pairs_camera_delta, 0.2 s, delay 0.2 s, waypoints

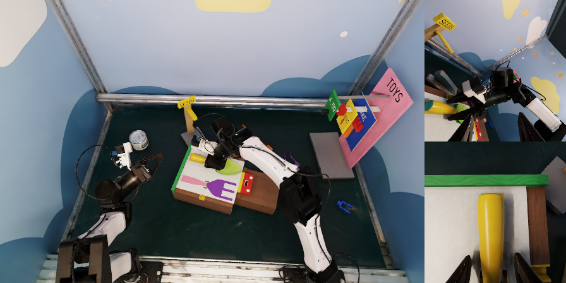R -12 74 986, -48 36 80, 30 -79 54, 45. L -173 51 822, 73 -65 22, 19 -12 -97, 51. Camera 963, -1 -56 -83

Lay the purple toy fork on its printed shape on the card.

R: position x=+71 y=-20 z=-54 rotation rx=-0.7 ry=+6.2 rz=+4.5 grip=+1 | L: position x=+134 y=-2 z=-17 rotation rx=+5.9 ry=+7.9 rz=+14.7 grip=+1
